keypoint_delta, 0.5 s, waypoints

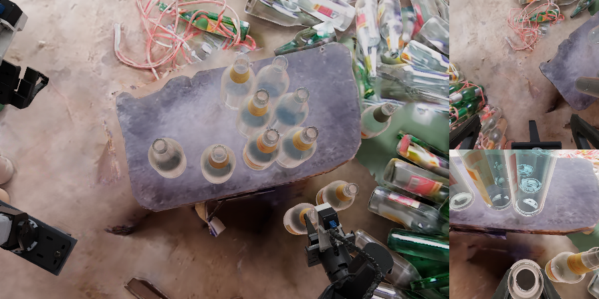R 188 1022 64, -27 54 80, 95 1 31, 28. L -345 765 294, 21 89 40, 89 0 -46, 93. Camera 1078, 0 98 20, 100 0 0

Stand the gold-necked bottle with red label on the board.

R508298524549496520497495498 L500500500
